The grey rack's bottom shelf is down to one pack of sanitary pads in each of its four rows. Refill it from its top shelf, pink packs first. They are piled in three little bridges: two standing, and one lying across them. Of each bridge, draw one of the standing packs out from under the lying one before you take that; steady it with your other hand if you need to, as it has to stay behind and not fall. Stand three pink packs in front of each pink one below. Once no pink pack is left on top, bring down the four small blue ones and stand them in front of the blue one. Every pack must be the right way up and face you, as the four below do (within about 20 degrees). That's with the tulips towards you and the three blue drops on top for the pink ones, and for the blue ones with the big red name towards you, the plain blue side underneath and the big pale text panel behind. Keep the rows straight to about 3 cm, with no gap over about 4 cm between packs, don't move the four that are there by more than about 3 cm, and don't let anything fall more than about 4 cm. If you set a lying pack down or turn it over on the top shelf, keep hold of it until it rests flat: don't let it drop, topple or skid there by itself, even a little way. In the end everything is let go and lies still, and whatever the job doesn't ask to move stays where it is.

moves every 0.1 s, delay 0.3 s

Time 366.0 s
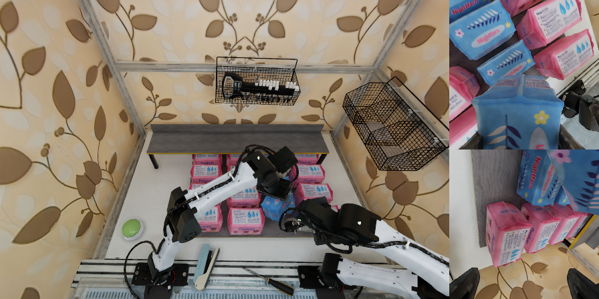C549 R582674323518583552481451585092 L552671340544590507577466446057

R530513497485493508500 L516504488507519501490
R528512498489493511500 L516504489507519501490
R526511500494495514500 L515505489507519501490
R523511502497496517500 L515507490506519502490
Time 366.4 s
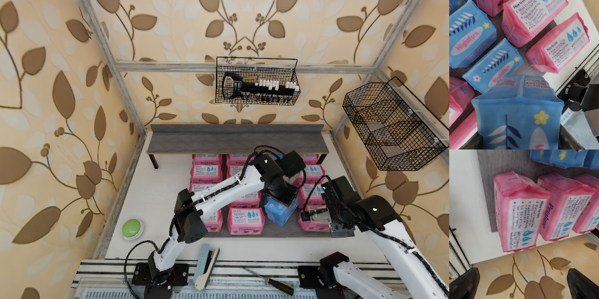C549 R598676325522590536493464593092 L557672336543590504568471433057

R518511506500498519500 L512509490506519502490
R514511510503500520500 L512510490506519502490
R506507515507502521500 L509513489506519503490
R502503518510504521500 L509513490507519503490
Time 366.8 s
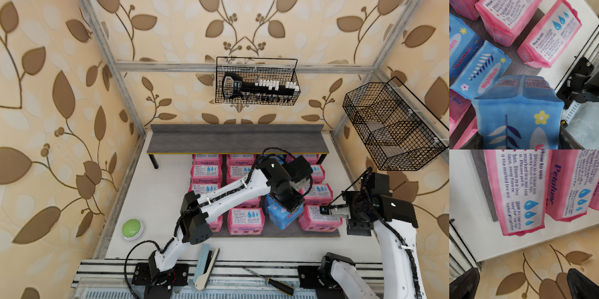C549 R615678325517593532512466593092 L561674332542591502554477419057

R496499521511506521500 L509515491507518503490
R493498523512508521500 L508516492507518503490
R487496525512511522500 L508519494507518504490
R485496526512514523500 L507523495507518505490
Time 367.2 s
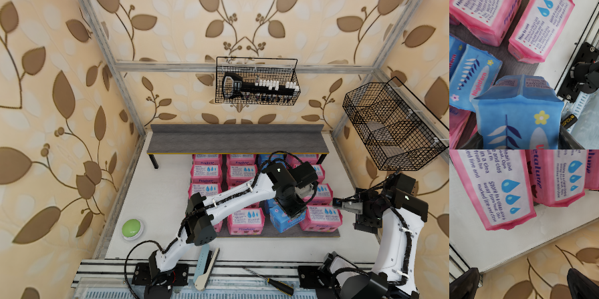C549 R621679330508593536525463590092 L562677328539592500542482411057

R482496528513516523500 L507528497507518506490
R480495529513517523500 L506529498507518506490
R476496530513517523500 L505530499506517507490
R475499528512517524500 L504532500506516507490
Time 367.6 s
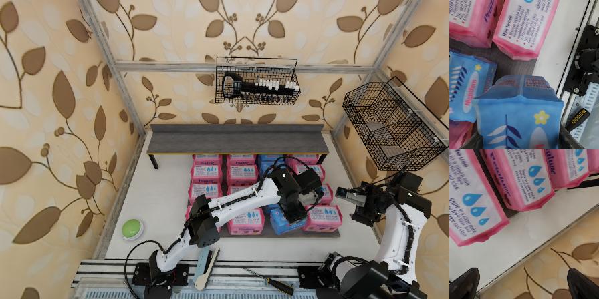C549 R622677337502588548541456580092 L564682325535594499528489405057

R474501527512518524500 L503534502506515507490
R475500527512519523500 L502532503505514507490
R475499528512519522500 L502530505504511505490
R479498528511519521500 L502529507503508504490
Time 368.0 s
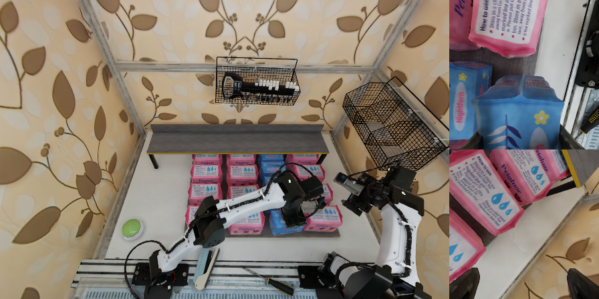C549 R618674348500579562563452561092 L564692325527596499512496401057

R487502519507515516500 L502521506502506502490
R490503516506515515500 L503517507502504501490
R491504514506514513500 L504515508501503500490
R488505514505512512500 L503515508
